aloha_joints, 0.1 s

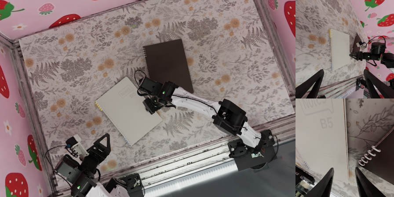R joints 47 128 101 -53 -17 30, 289 61 30, -11 31 -94, 27 -90 -33, 51. L joints 37 52 43 -64 50 -1, 206 299 174, 61 -51 -61, 21 -64 74, 96. Camera 178 118 1422, 11 -4 -99, -31 -95 0
[0.642, 0.911, 0.753, -1.113, 0.878, -0.023, 1.00, 0.814, 2.242, 1.757, -0.932, -0.292, 0.523, 0.53]

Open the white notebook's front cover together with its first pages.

[0.642, 0.911, 0.753, -1.113, 0.878, -0.023, 1.00, 0.817, 2.253, 1.738, -0.889, -0.333, 0.505, 0.53]
